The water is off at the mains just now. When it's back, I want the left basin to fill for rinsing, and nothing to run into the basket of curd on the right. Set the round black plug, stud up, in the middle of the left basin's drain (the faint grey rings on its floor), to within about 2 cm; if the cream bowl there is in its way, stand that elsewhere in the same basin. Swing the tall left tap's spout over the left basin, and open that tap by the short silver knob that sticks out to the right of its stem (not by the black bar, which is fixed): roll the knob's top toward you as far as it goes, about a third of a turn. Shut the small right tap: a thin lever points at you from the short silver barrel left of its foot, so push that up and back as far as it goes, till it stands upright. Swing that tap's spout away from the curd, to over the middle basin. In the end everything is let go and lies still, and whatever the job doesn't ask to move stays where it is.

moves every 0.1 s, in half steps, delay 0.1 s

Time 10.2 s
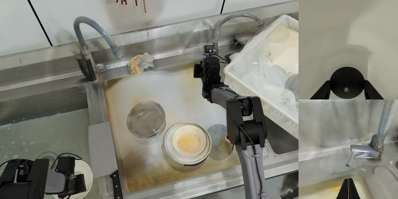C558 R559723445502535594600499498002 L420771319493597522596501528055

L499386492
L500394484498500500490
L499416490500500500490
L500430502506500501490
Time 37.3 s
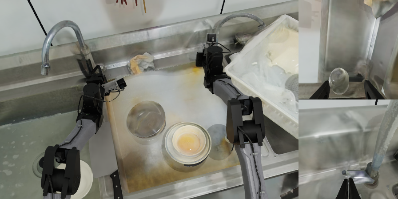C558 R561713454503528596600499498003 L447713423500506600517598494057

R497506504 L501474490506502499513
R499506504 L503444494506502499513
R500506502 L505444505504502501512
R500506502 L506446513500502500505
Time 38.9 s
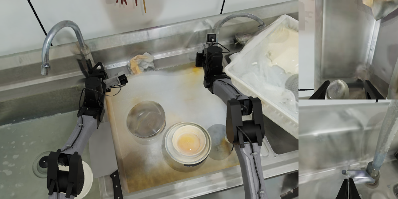C558 R561714454503529596600499498003 L448713428500514599516598487057

L493802418415502505500
L491796416417502505500
L492796410415502505500
L490796408413502505500
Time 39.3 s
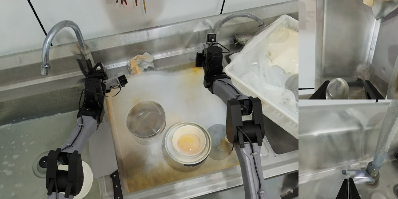C558 R561714454503529596600499498003 L448713427500512599516598488057

L490790408417502505500
L489784412419502505500
L492710434445502503500
L497636459469502502500
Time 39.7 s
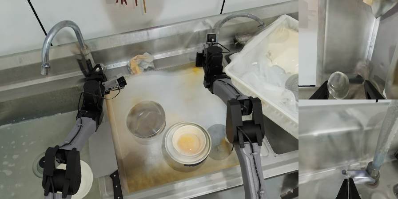C558 R561714454503529596600499498003 L447713425500510600517598491057

L500568472488502500500
L502506484504502499500
L503472490506502499513
L505442495506502499513
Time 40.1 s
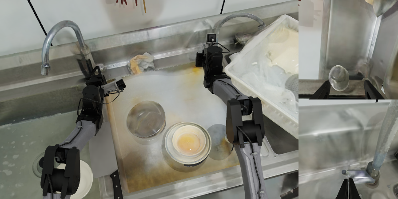C558 R561714454503529596600499498003 L446714423499506600518598494062

L507442505504502501512
L508448513500502500506
L512452520
L513460524
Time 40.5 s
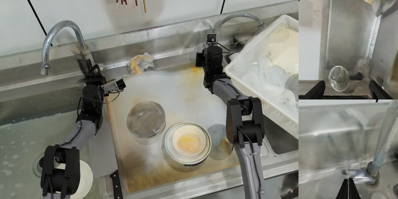C558 R561714454503529596600499498003 L447710425500506600517598494074

L512494520
L508534515494502499500
L503546506490500501500
L502534502492500501500
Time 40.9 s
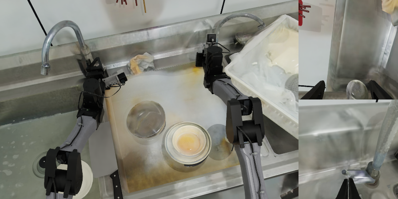C558 R561714454503529596600499498003 L449709428501504600517598496074

L500510502
L500490502
L502488502
L502492500
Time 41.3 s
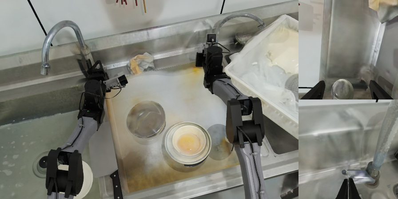C558 R561714454503529596600499498003 L449711428501507600517598493074

L500492500
L500492500
L500492500
L500492500
L500492500
L500494500
L500494500
L500494500
L500494500
L500492500
L500494500
L500494500
L500494500
L500494500
L500494500
L500494500
L500494500
L500494500
L500494500
R502502502 L499578492474500501493
R502504502 L498662482445500503493
R499508504 L496724465425500506486
R497512504 L495762449415500505488
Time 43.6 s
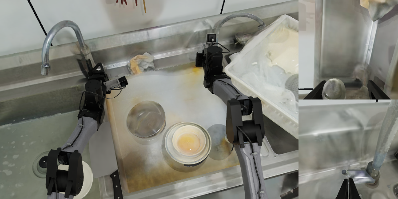C558 R561714454503529596600499498003 L448714428500512599516598488061

R499514508 L494790435408500506492
R501514510 L492822422404500508500
R500514512 L492814422410502506500
R500512514 L492804424415502505500
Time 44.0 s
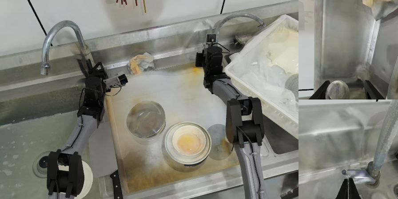C558 R561715455503529596600499498003 L448713428500514599516598486057

R500508514 L490804420417502505500
R500506514 L493798416417502505500
R500508512 L492798410415502505500
R500508514 L490798408412502507500
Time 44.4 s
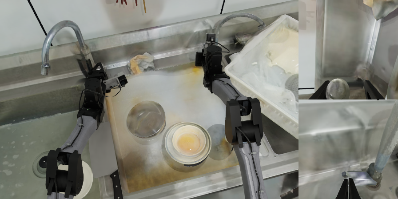C558 R561715456503530595600499498003 L448713427500512599517598488057

R500504514 L488792410417502505500
R498500516 L489786414419502505500
R498494516 L492712436445502505500
R500492518 L497638461467502502500
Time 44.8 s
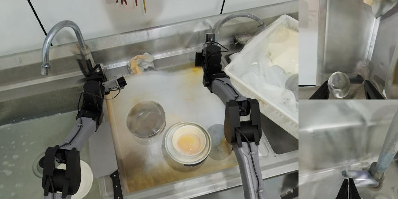C558 R561716457503531595600499497003 L447713425500510599517598490057

R500490516 L497570473488502500500
R498490514506500501500 L502508488504502501500
R498490512506500501500 L503474492506502501513
R498490512506500501500 L504442497508502501513
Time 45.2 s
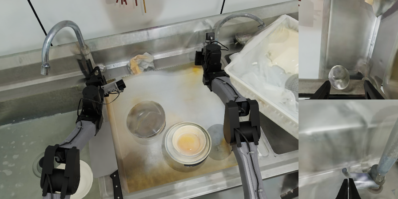C558 R561716458503532595600499497003 L446714423499506600518598494065

R498490512508500501500 L505444507504502501512
R499492510508500501500 L508448515502502500506
R499492510508500501500 L511452522
R499492510508500501500 L513464526
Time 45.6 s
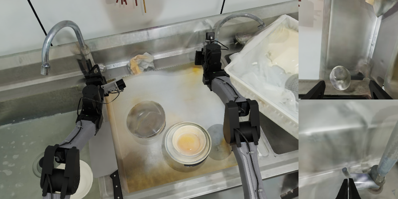C558 R561716458503532595600499497003 L447708424500504600518598496074

R499492510508500501500 L511518522490502501500
R499492510508500501500 L506570517480502501500
R501492510508500501500 L502640500457502504493
R499492508508500501500 L500704486437500506493
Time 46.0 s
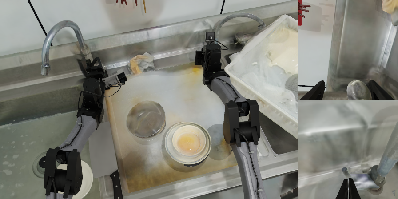C558 R561716458503531595600499497003 L449708428501506600517598494072

R499492506506500501500 L498748466423500506486
R499492506 L497762449417500505487
R499492506 L494790435408500506492
R499492506 L492822422402502507500
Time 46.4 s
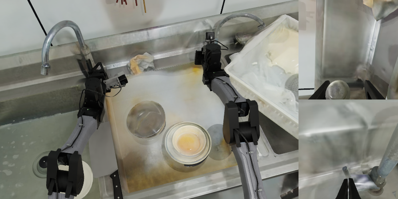C558 R561716458503531595600499497003 L448713428500514599516598487057

R499492504 L492814422408502506500
R499492504 L492806424415502505500
R499494504 L492804420417502505500
R499492504 L493798416417502505500
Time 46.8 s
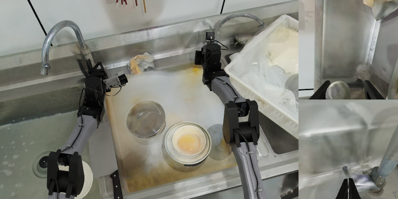C558 R561716458503531595600499497003 L448713428500513599516598488057

R499492504 L492798410415502505500
R499492504 L490798408412502507500
R499492504 L488792410416502507500
R499492504 L489786414419502505500
